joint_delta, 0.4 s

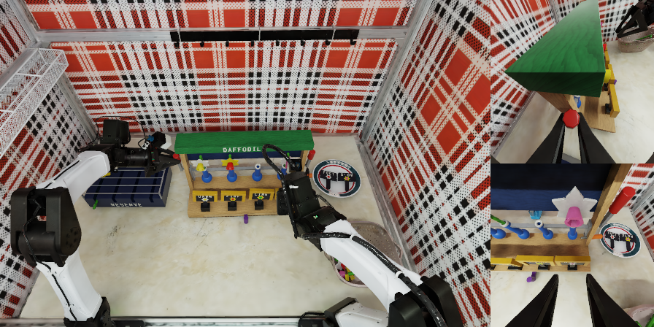R joints 27 69 44 -16 20 14, 336 -201 179, 78 1 -63, 3 -100 3, 40. L joints -1 108 83 -28 58 61, 448 150 206, 30 -85 -43, -95 -24 -21, 19. Camera -130 -72 877, 64 1 -77, 0 -100 -1

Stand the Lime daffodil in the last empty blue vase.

R500500500500500500501 L501501500503503496515
